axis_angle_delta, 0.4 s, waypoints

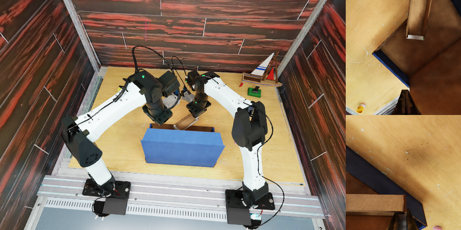R 352 -67 112, -2 7 -100, 68 -73 -6, 8. L 237 88 232, 11 -10 -99, -67 -74 0, 0. Camera -159 16 883, 55 3 -84, 7 -100 1

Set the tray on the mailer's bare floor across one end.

right position: -2.3 -3.6 2.0; rotation: -0.12 -0.14 0.98 21.2; gripper: 0.0
left position: -0.4 -0.1 1.8; rotation: -0.66 -0.67 -0.33 3.5
